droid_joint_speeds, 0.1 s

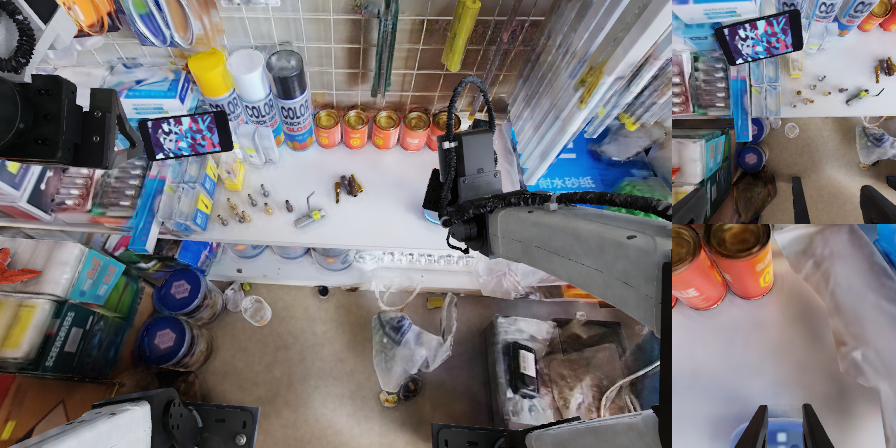R joints 16 97 47 1 20 21, 408 -174 63, 69 -16 -71, -23 -97 0, 22. L joints 12 77 98 -85 5 12, 271 273 313, 45 1 -89, 0 -100 -1, 94. Camera 57 -7 575, 46 7 -89, 7 -100 -4

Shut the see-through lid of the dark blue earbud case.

[0.05, -0.01, -0.15, 0.10, 0.03, 0.04, 0.76, 0.00, 0.00, 0.00, 0.00, 0.00, 0.00, 0.00]
